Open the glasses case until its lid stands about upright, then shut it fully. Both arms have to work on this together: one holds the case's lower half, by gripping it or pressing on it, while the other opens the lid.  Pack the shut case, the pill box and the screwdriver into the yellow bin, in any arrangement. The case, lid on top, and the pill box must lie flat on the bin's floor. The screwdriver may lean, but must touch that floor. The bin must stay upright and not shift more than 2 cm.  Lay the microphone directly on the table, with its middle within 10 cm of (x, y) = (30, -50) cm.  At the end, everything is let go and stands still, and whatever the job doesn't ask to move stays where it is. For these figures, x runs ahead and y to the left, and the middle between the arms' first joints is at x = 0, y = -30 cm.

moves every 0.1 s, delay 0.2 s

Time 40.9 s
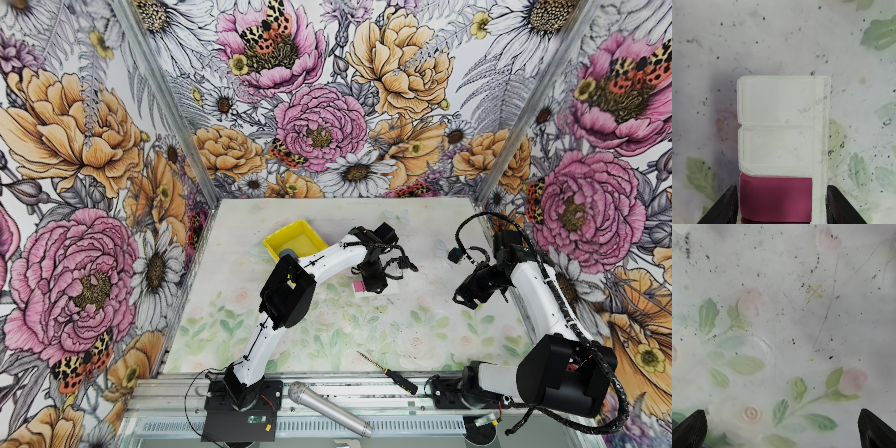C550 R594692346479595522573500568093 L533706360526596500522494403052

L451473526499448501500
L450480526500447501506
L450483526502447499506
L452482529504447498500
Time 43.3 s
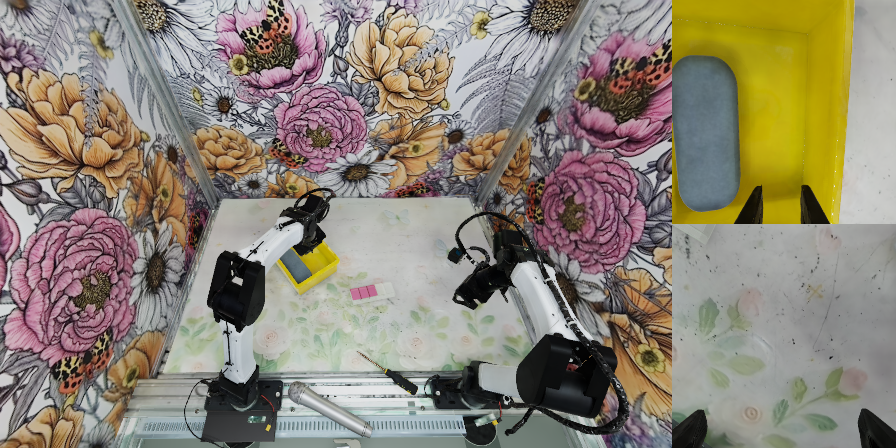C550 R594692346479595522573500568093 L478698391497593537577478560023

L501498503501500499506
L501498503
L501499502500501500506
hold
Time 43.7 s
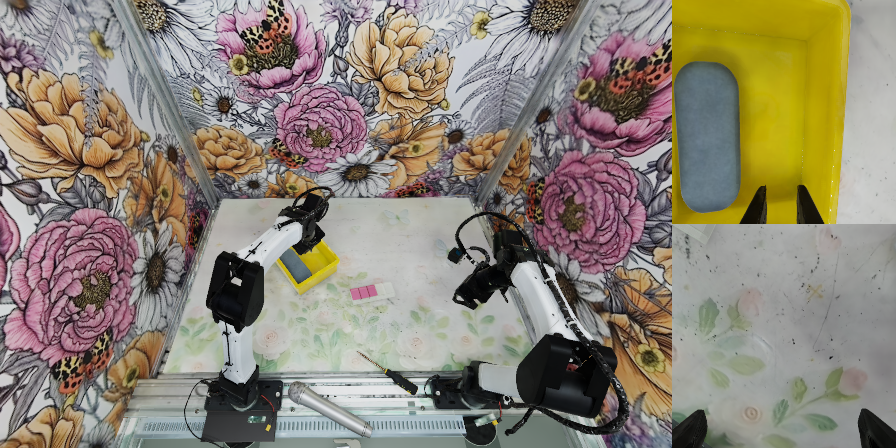C550 R594692346479595522573500568093 L477696391497592539577477560018

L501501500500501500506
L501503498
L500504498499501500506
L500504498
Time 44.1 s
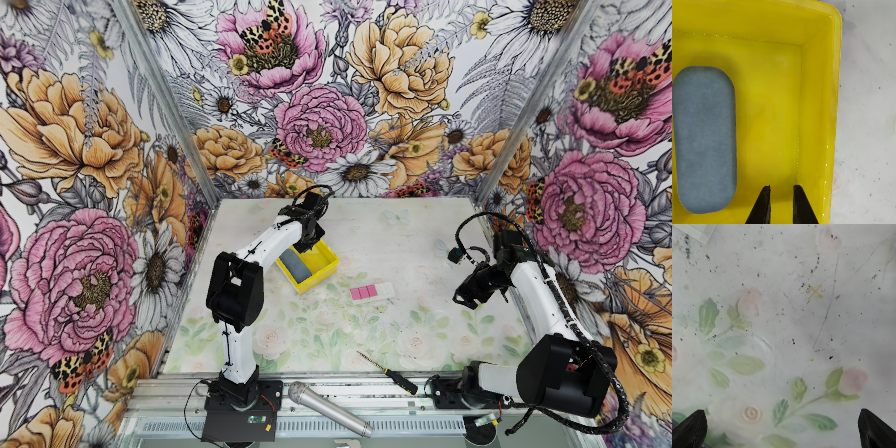C550 R594692346479595522573500568093 L477695392497592540576476560013

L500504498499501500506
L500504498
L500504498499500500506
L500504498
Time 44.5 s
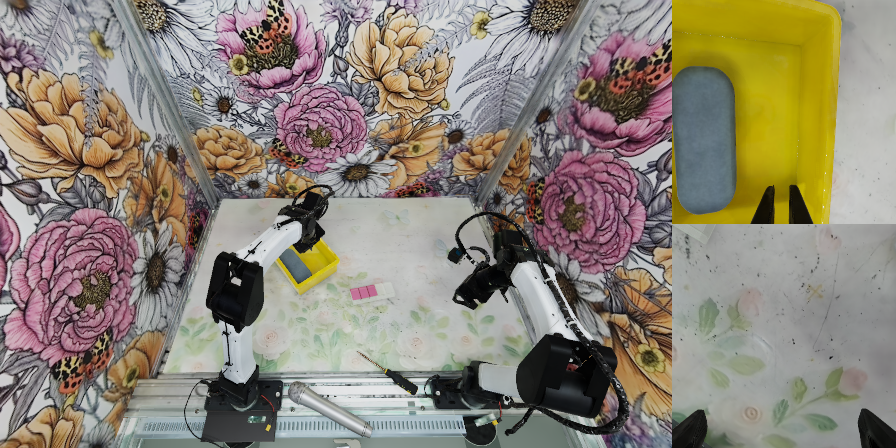C550 R594692346479595522573500568093 L477695392497591540576476560009

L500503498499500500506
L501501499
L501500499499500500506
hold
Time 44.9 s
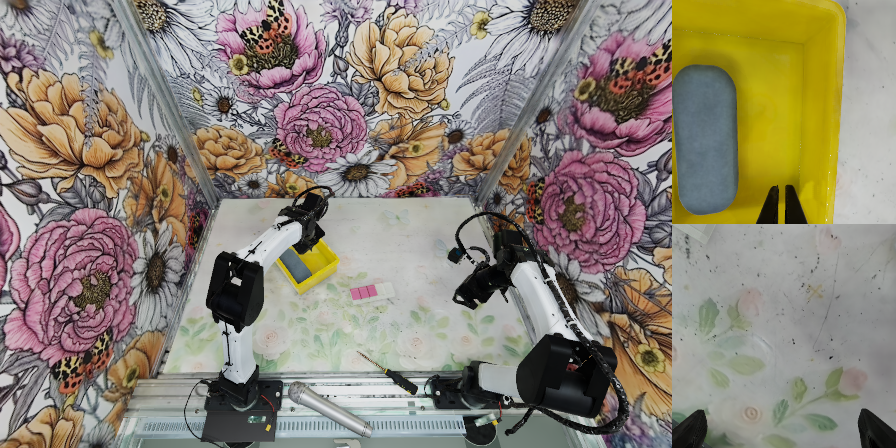C550 R594692346479595522573500568093 L477696392497592540576477560004

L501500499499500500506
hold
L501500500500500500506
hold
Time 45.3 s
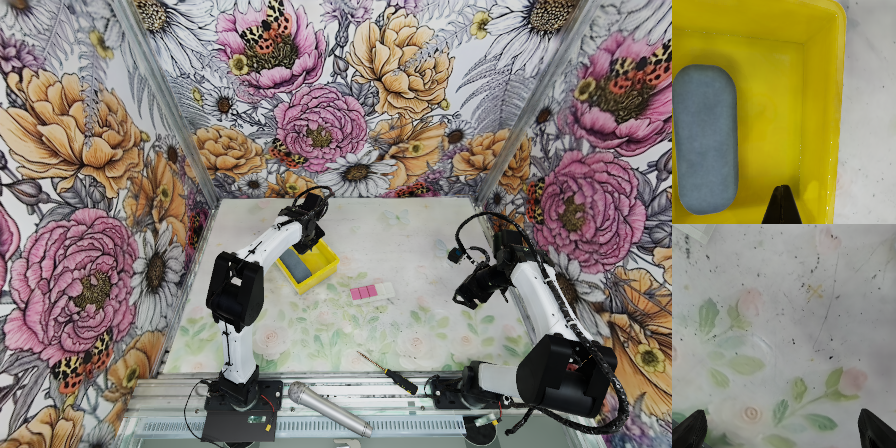C550 R594692346479595522573500568093 L477696392497592540576477560000

L504494498499504501514
L507488496498507502506
L516480491496517505507
L524476486495526507500
L534485477492537510517
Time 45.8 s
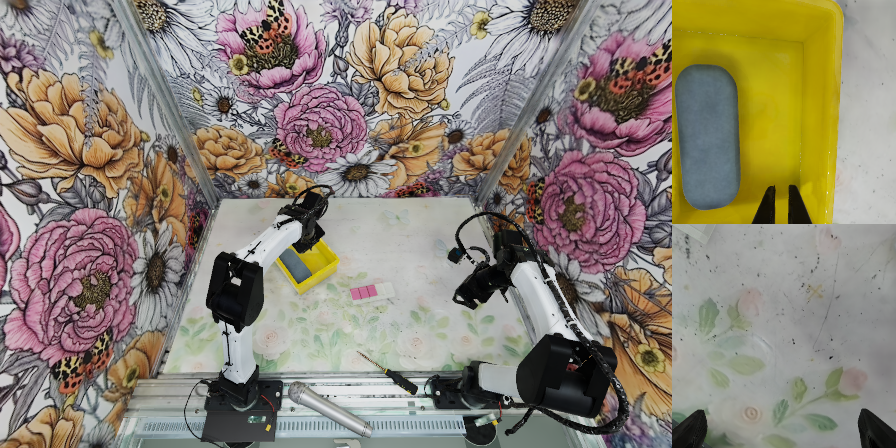C550 R594692346479595522573500568093 L477694392498592539578477558007

L538498471489544513512
L539508469488548514518
L539512469489550514512
L538514470490551513519
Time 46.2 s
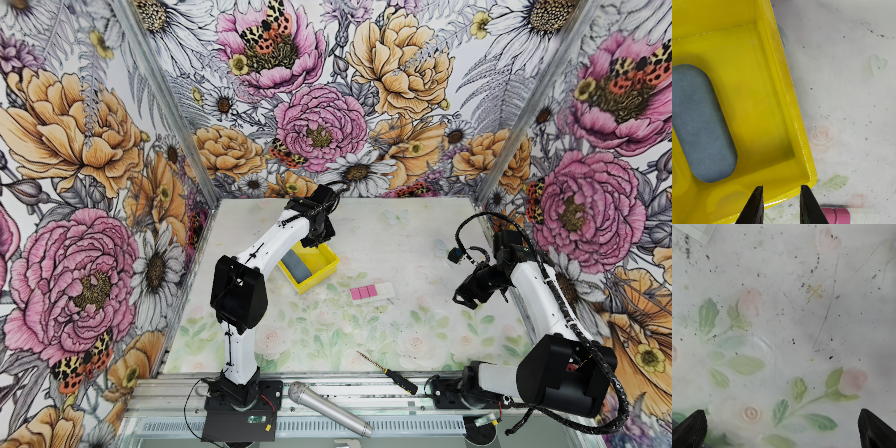C550 R594692346479595522573500568093 L486686388503593537592483534022

L539514471492552511513
L540522472493552509518
L540529472494553508512
L541538473495553507518
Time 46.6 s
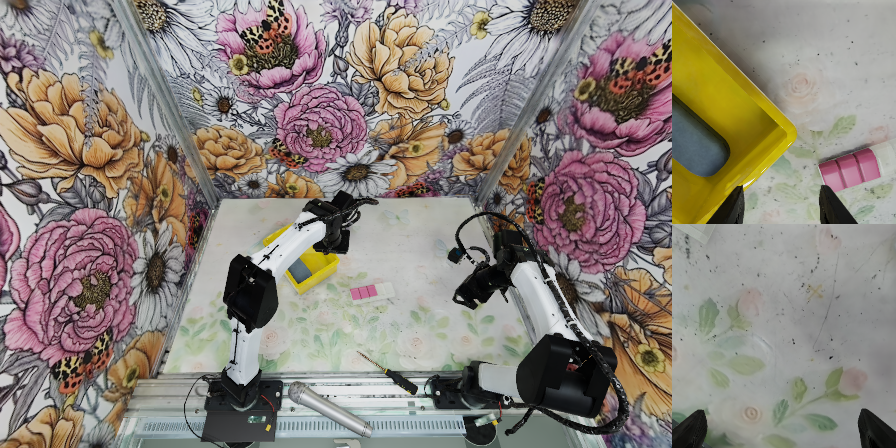C550 R594692346479595522573500568093 L500688378508596526598497481048

L541544473496553506513
L542549474497553504519
L544550475497553502512
L542545478498550500515
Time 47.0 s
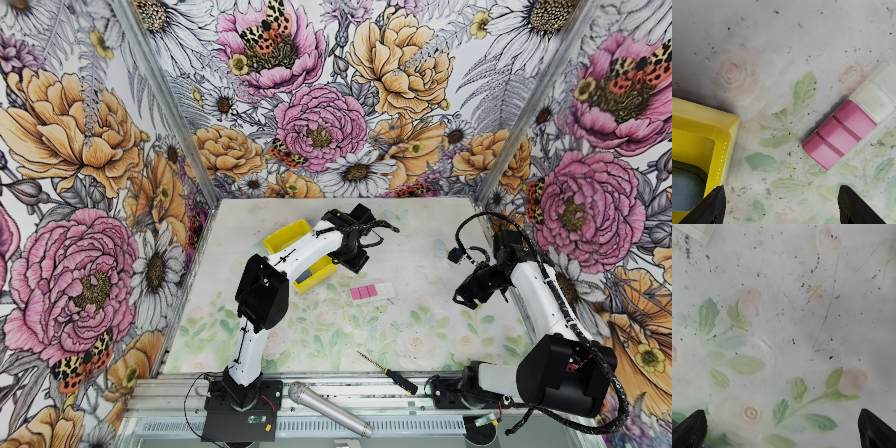C550 R594692346479595522573500568093 L513697369511598516576502435072

L539540480499546498509
L529531484500536497508
L521524488500527497500
L513517493500517498500
